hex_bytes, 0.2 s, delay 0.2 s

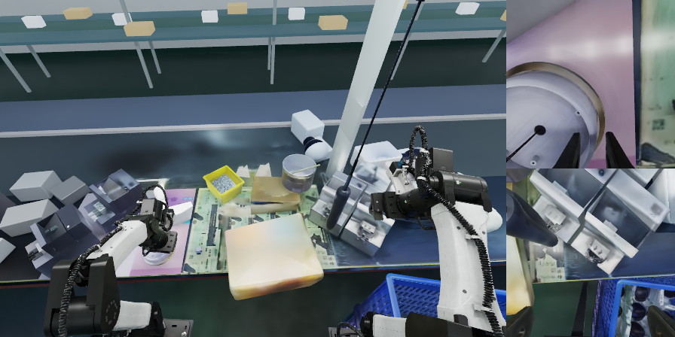R 366 552 377, 2 90 44, 100 -1 -2, 94. L -320 799 398, 2 97 23, 100 0 -8, 22. Camera 849, -1 71 70, 100 2 0

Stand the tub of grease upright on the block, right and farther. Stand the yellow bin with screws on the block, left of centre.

7C85528788A283F6E70A29938C660B83F88968CBD0
